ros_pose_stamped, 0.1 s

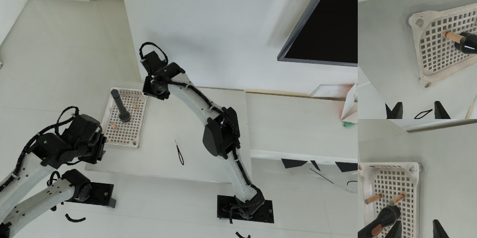R 401 95 124, 28 35 -89, 0 -93 -36, 35. L 151 236 123, 39 -16 -91, 90 -13 41, 36. Camera -98 -47 875, 46 2 -89, 9 -100 2
right_pose: {position: {x: 0.4008, y: 0.0949, z: 0.1242}, orientation: {x: -0.973, y: 0.025, z: -0.141, w: 0.183}}
right_gripper: {position: 0.0354}
left_pose: {position: {x: 0.1514, y: 0.2358, z: 0.1232}, orientation: {x: 0.746, y: 0.630, z: 0.100, w: 0.191}}
left_gripper: {position: 0.0355}

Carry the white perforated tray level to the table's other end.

right_pose: {position: {x: 0.4009, y: 0.0953, z: 0.1246}, orientation: {x: -0.973, y: 0.025, z: -0.142, w: 0.182}}
right_gripper: {position: 0.0356}
left_gripper: {position: 0.0358}
